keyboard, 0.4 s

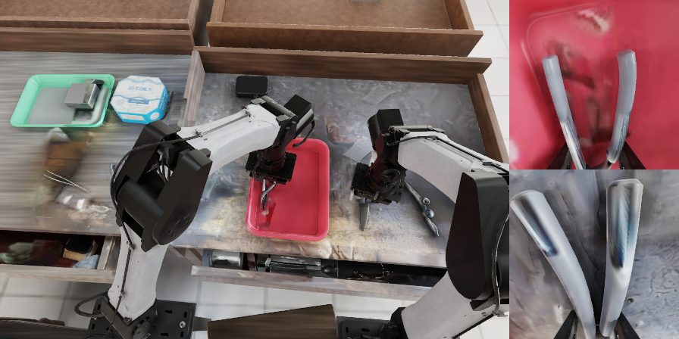R 243 704 275, 0 100 0, 94 0 -33, 32. L 19 698 322, 0 100 0, 96 0 -26, 39. Camera 704, -3 90 45, 100 3 0

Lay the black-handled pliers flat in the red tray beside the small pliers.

R> x10 L> a1 w1 x13
